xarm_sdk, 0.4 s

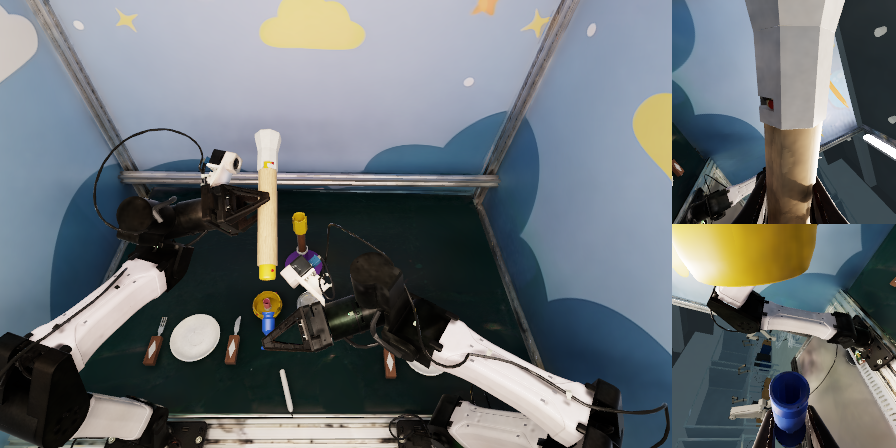R 83 31 349, -27 95 -13, 37 -3 -93, 21. L 288 54 445, 7 -97 24, -40 19 90, 31. Camera -125 -53 885, 64 -2 -77, -1 -100 2
right.set_servo_cartesian([82.6, 31.2, 349.3, -98.2, -20.4, 18.5])
right.set_gripper_position(183)
left.set_servo_cartesian([287.7, 54.2, 444.8, 75.1, -21.8, 9.9])
left.set_gripper_position(267)

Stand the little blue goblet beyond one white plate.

right.set_servo_cartesian([80.0, 27.9, 355.4, -97.6, -21.6, 18.4])
right.set_gripper_position(127)
left.set_servo_cartesian([286.5, 54.0, 444.4, 75.3, -22.0, 9.5])
left.set_gripper_position(0)
